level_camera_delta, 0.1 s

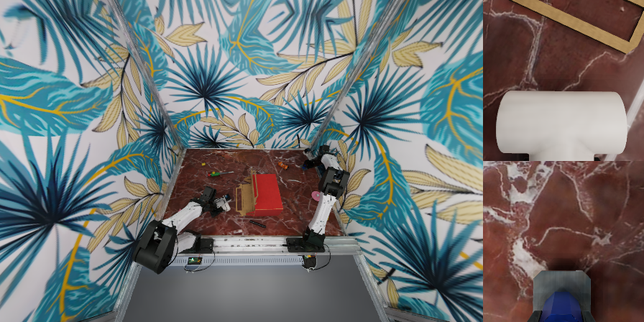R 519 843 642, -16 89 42, 95 1 32, 25. L -114 858 304, 42 88 23, 47 0 -88, 35. Camera 890, 1 78 63, 100 -2 0

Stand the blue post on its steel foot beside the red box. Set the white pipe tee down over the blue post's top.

R462463502503486500475 L509466525513496492465
